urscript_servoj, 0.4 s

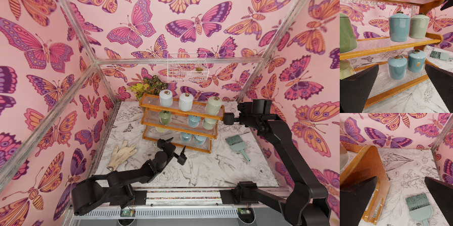R joints 1 70 73 -44 -1 -1, 353 -296 279, 76 3 -65, 4 -100 -1, 86. L joints -56 79 20 49 -18 -3, 252 22 150, 78 -60 -17, -61 -79 0, 85. Camera -48 69 800, 63 0 -77, -1 -100 -1
servoj([0.0144, 1.2258, 1.2809, -0.7681, -0.0246, -0.0116]) # right
rq_move(0) # right
servoj([-0.9814, 1.3775, 0.3430, 0.8497, -0.3173, -0.0572]) # left
rq_move(3) # left

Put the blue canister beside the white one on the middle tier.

servoj([-0.9363, 1.7706, 0.3970, 1.1908, -0.2823, -0.0498]) # left
rq_move(0) # left
